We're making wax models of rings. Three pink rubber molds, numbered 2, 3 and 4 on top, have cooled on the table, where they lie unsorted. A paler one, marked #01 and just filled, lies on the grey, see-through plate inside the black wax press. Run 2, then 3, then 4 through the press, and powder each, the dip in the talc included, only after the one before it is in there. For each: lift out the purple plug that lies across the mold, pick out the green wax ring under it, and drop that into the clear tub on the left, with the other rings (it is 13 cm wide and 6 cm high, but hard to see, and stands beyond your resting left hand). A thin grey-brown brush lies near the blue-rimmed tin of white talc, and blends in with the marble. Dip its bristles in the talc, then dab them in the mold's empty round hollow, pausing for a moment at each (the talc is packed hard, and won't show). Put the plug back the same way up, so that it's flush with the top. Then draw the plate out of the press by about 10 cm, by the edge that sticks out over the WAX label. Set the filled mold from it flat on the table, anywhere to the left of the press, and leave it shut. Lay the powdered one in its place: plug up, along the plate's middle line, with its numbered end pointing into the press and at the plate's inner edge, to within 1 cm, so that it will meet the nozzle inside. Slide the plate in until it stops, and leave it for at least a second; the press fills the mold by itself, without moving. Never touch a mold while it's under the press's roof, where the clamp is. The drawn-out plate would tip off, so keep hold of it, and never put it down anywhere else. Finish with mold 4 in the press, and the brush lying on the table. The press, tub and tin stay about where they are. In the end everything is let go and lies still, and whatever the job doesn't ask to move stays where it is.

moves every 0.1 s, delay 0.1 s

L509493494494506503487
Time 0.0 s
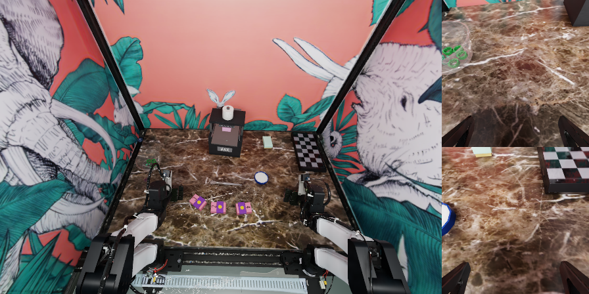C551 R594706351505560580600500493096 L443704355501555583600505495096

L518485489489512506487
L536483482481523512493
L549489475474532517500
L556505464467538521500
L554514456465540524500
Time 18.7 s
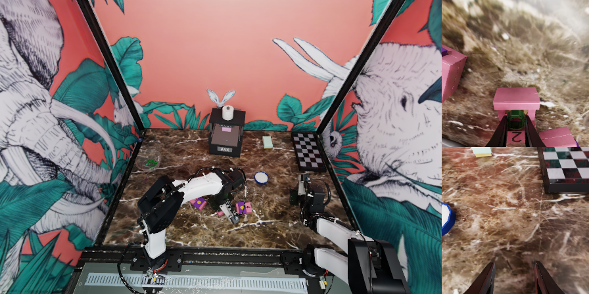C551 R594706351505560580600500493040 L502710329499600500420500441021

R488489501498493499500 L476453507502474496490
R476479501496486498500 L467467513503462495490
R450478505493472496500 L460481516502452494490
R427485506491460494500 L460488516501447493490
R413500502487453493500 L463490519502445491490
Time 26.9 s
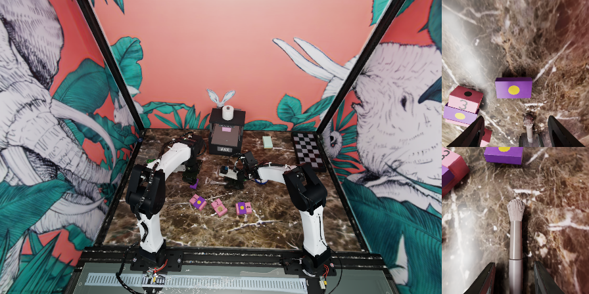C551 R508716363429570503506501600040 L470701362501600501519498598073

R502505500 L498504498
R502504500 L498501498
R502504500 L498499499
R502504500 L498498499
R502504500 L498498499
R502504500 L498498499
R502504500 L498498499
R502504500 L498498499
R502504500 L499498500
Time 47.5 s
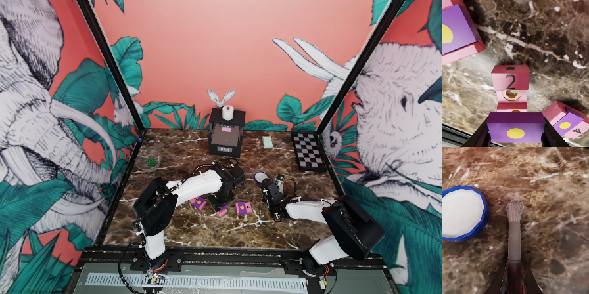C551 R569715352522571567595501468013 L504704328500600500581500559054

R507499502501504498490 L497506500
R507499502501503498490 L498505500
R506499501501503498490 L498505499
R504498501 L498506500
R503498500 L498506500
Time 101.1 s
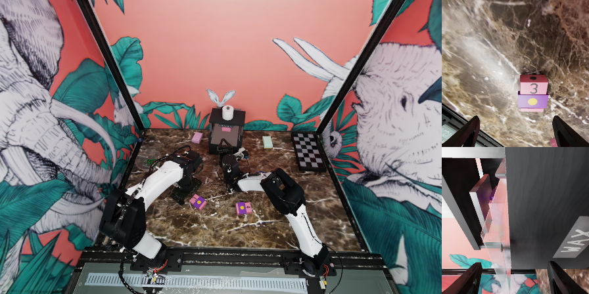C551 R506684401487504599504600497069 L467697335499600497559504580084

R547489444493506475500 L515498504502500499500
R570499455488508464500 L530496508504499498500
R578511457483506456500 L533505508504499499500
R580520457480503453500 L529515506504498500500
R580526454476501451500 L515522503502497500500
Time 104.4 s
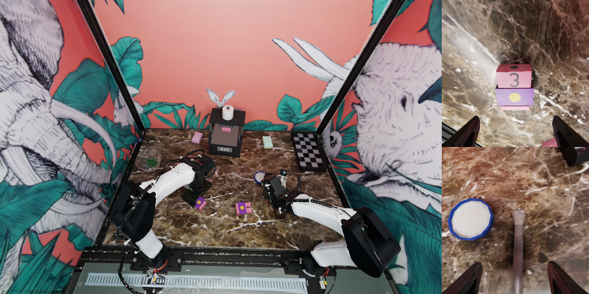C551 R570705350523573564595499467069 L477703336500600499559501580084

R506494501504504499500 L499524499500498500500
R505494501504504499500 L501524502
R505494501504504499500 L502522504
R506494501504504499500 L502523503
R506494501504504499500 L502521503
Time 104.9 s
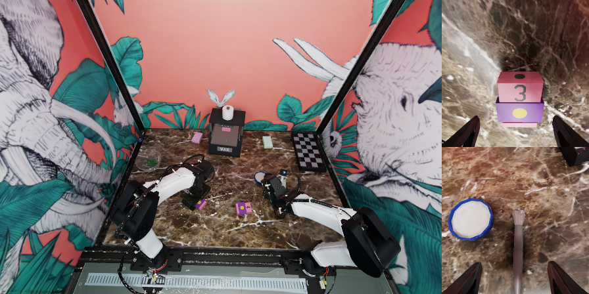C551 R570705350523573564595499467069 L476710335500600499558501581084

R506494501504504499500 L501519502
R505494501504504499500 L501513502
R505494501504504499500 L501509501
R506494501504504499500 L501504502
R506494501504504499500 L501501502
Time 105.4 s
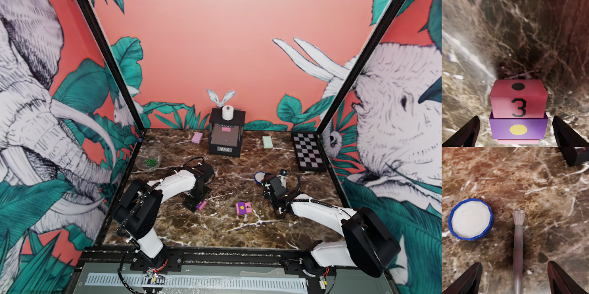C551 R570705350523573564595499467069 L477714335500600500558499581084

R506494501504504499500
R505494501504504499500
R505494501504504499500
R505494501504504499500
R506494501504504499500
R506494501504504499500
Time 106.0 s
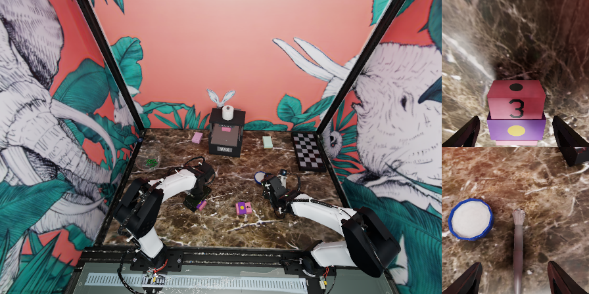C551 R570705350523573564594499467069 L477714336500600500558500581084

R506494501504504500500
R505494501503503500500
R504494501503503500500
R504494500503503500500
R504494500503503500500
R504494500503503500500
R504495500503503500500
R504494500503503500500
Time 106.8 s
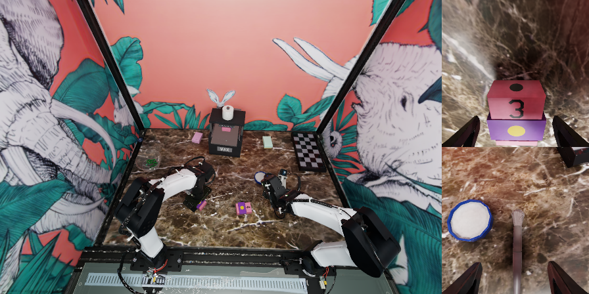C551 R570704350524573565594499467069 L477714335500600499558501581084

R504495500503503500500
R504495500503502500500
R503495500503502500500
R503495500503502500500
R503496500502502500500
R504496500502502500500
R503496500502502500500
R503496500
R503496500
R503496500
R503496500
R503496500
R503496500
R502498500
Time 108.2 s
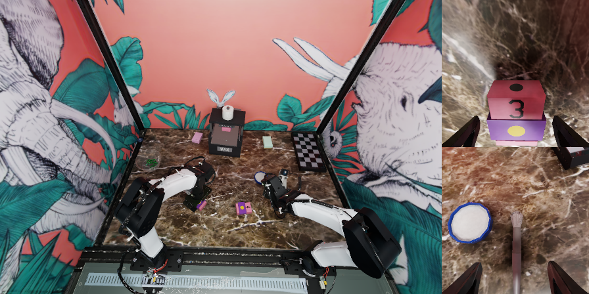C551 R570703351524571566594500465069 L477714335500600499558501581084

R502500499
R502501499
hold
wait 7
L500500500500500500460
L500500500500500500460
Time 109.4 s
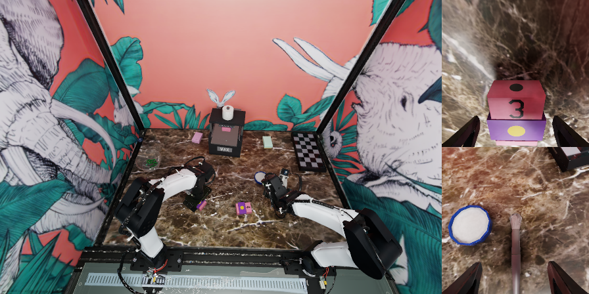C551 R571703351525571566593500464069 L477714335500600499558501581074

L500500500500500500460
L500500500500500500460
L496500500501512500460
L492499499502523499460
L486500499502538499490
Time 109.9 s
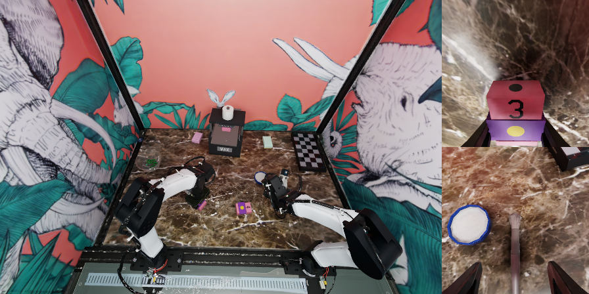C551 R571703351525571566593500464069 L477714336500600499561501579054

L482500497502549500490
L481500496501549500490
L483500496501547500490
L486499494500530500490
L489499491498514501490
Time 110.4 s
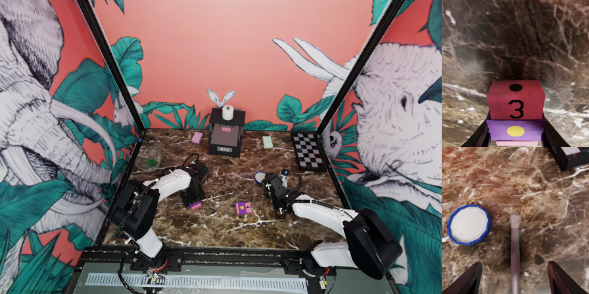C551 R571703351525571566593500464069 L471714336500600500591500542054

L495485493499506500490
L497472496
L498460498501502499490
L500452500503502499490
L490459502502497499490
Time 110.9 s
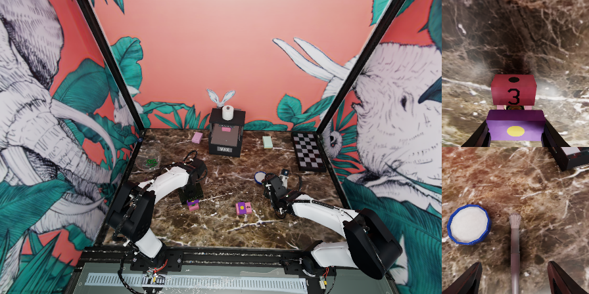C551 R571703351525571566593500464069 L470706336500600500594500535054

L480468505501492500490
L462494513499482500490
L451514520498476500490
L456528519499477500490
L468537516499482500490
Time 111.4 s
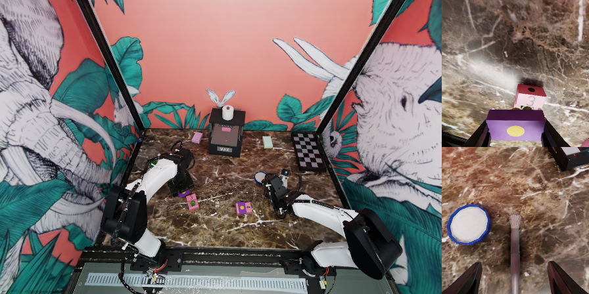C551 R571703351525571566593500464069 L458702343500600500584500554054

L485535508500490500490
L495529506502495499490
L499524505503498499490
L500522503
L500516501
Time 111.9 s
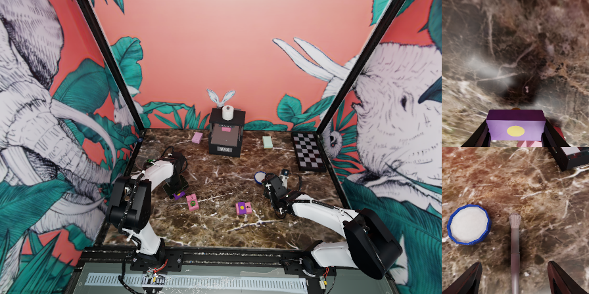C551 R571703351525571566593500464069 L452713345499600498578502563054

L500510500501499499490
L500505499
L500502499
L500502500
L500502501
L501502501
L501502501
L501502501
L500502502
L500502502
L501502501
L501502501
L500502501
L500502501
L500502501
L501502501
L500501501500500500515
L500500500500500500515
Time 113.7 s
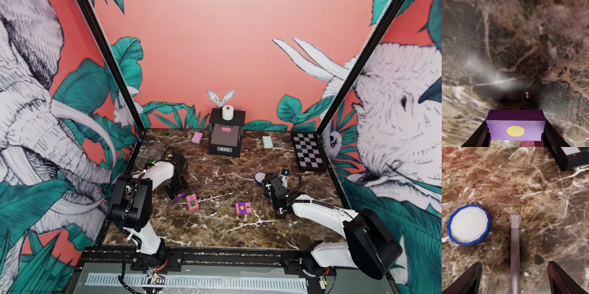C551 R571703351525571566593500464069 L452715345499600498577502563054

L500482500500500500513
L500464499
L509450495501506500500
L517443488502511500500
L533451474501520499500
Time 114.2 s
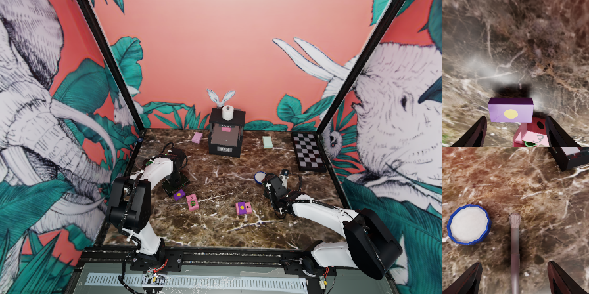C551 R571703351525571566593500464069 L453704347500600501579500562068

L547463465499527499500
L545485464498527499500
L538499469499524499500
L521512479498515499500
L510520486498509500500
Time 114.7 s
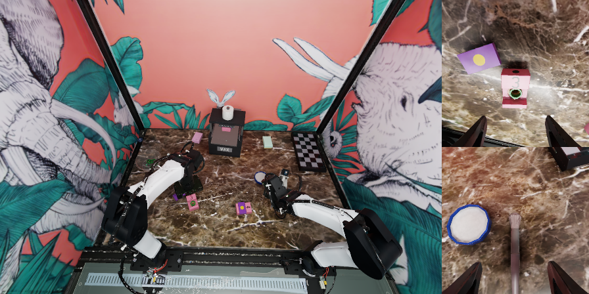C551 R571703351525571566593500464069 L469698337500600500593500537068

L504514493499505499500
L503508497500503499500
L501502499
L499500499500501500500
L499500497
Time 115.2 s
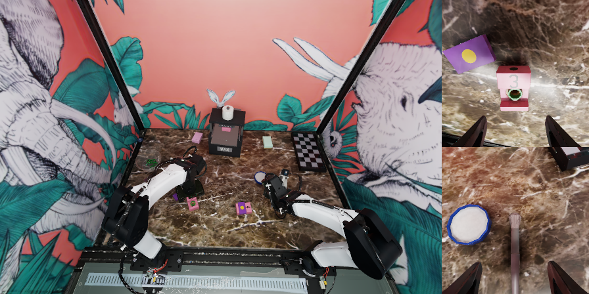C551 R571703351525571566593500464069 L470702336500600500594500534068

L499501497
L499501497
L499500497
L499500497
L499501497
L499501497
L499500497
L499501497
L499501497
L499501497
L499500497
L499501497
R499509500499499500466 L500510497499500500467
R499518501498497500466 L500519496499499499467
R498524502498497500482 L500526496499499499483
R497526503498496500500 L501527497
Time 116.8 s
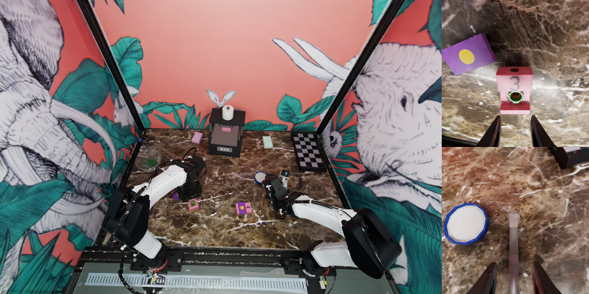C551 R572706350526571565593499464036 L469705335499600499594501534035

R494522504500496501500 L502524500
R493519504501497502500 L503521502
R493517504501497502500 L503518502
R493516504500497502500 L502516501500499499500
R494515503500497502500 L502510500
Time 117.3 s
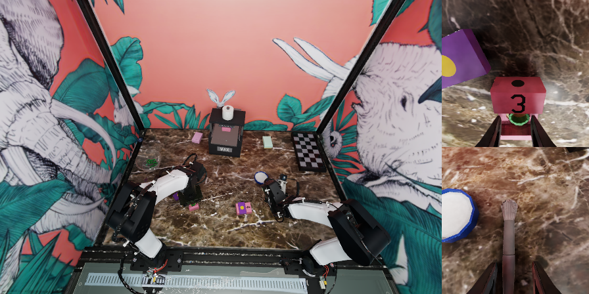C551 R572715350526572565594498465036 L469714334499600499594501534035

R494514503500497501500 L501507499
R495511502 L500505499
R496510499498497500500 L500504500500500500500
R497508498497498499500 L500504500
R498506498498499499500 L500504500
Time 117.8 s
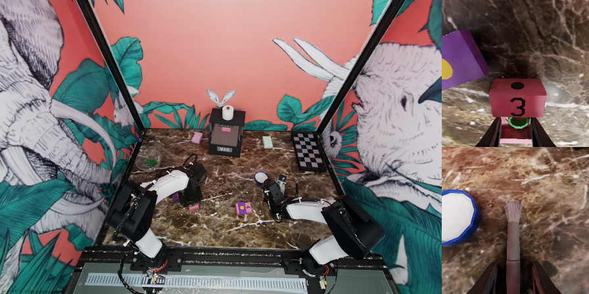C551 R572716351525570567594501465036 L469714334499600499594501534035

R498506498 L500504500
R499506498 L500504500
R499506498 L500504500
R499506498 L500504500
R499506498 L500504500
R499506497497499499500 L500504500
R499506497497499499500 L500504500
R499506497497499499500 L500504500
R499506497497499499500 L500504500
R499506497497499499500 L500504500
R499505497497499499500 L500504500
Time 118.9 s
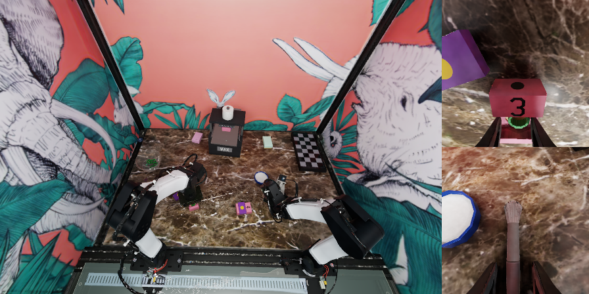C551 R572716352525569567593501464036 L469714334499600499594501534035

R499505497497499499500 L500504500
R499505496497498500500 L500504500
R499505496497498500500 L500504500
R499502498498499500464 L500501500500500500465
R500500500500500500464 L501499500501500500465
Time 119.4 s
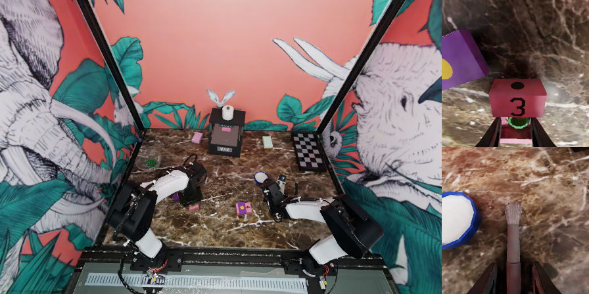C551 R572716352525569568593501464015 L470714335500600500594500534021

R501500499500500500485 L500499499500500500479
R500500499500500500487 L500499499500500500479
R500482499500500500487 L500480498500501500479
R499464499499500501487 L500462498
R494449502495503510490 L497447502502502499490
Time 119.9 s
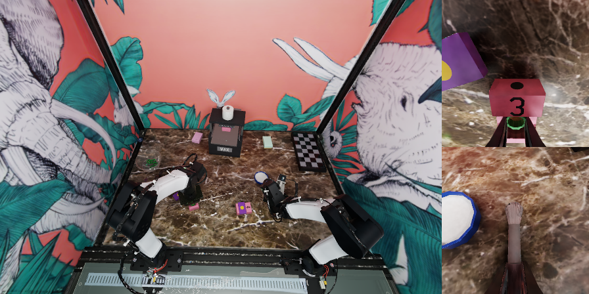C551 R572715351526570567593499464013 L470713335499600499594501534021

R489439507493506521490 L493440505503502499490
R485452508485512532490 L476455518505501498490
R484470504477516538490 L461473532505500498490
R480483501471518542490 L447486543506499499490
R476487499469519544490 L444490550508501499490
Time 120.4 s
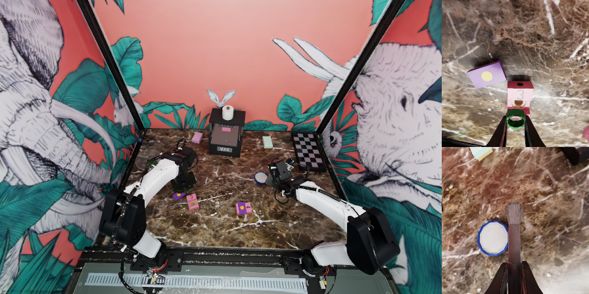C551 R568694359511581557584523451013 L461696345502600507592495540021

R474485498469521545490 L445492555510502499490
R472480498470523546490 L445492558512502499490
R471476500470525546490 L446490561513502500490
R471473501469526545490 L446489563513502501490
R472472503469525544490 L444490562513501504490
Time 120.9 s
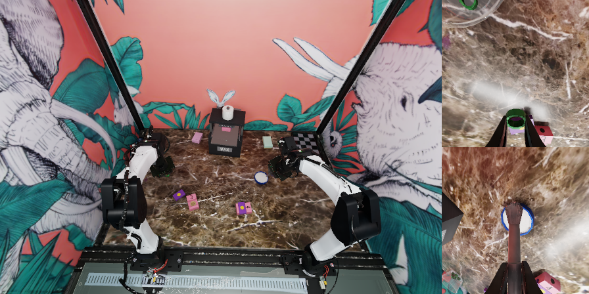C551 R562689364476593529546537419013 L435695366500599516588493547021

R472472504469525543490 L441490561512500506490
R475478506474522538490 L441491559512500507490
R477483508479518534490 L442490560512499507490
R482496503484513525490 L451499551510499507490
R487507499489508518490 L460509544509500507490
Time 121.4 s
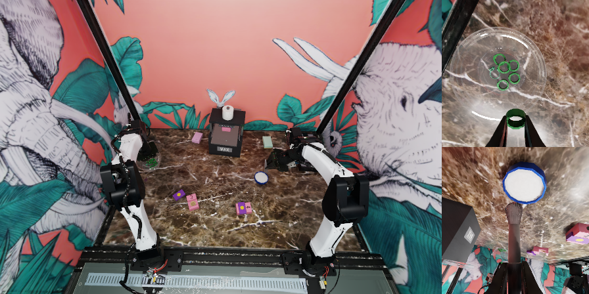C551 R556685369444582513505519402013 L411693389493595529585491552021

R491505498494504511490 L478522524504501504490
R494502498497502508490 L491529512502502502490
R496495503501501504490 L497519506502502502490
R498494504503500501490 L499511504501502501490
R499494503503500501490 L500503504
